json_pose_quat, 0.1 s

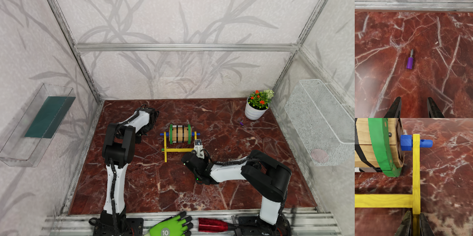R 324 -45 28, 81 -1 -58, 0 -100 2, 10. L 410 324 50, 3 69 -73, 100 -1 4, 34. Camera -124 66 885, 63 -1 -78, -1 -100 1
{"right": {"position": [0.324, -0.045, 0.028], "rotation": [0.006, 0.890, 0.005, 0.456], "gripper": 0.010}, "left": {"position": [0.410, 0.324, 0.050], "rotation": [0.248, -0.655, -0.659, -0.274], "gripper": 0.034}}

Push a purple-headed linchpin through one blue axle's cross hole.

{"right": {"gripper": 0.003}, "left": {"position": [0.407, 0.341, 0.050], "rotation": [0.297, -0.645, -0.640, -0.293], "gripper": 0.035}}
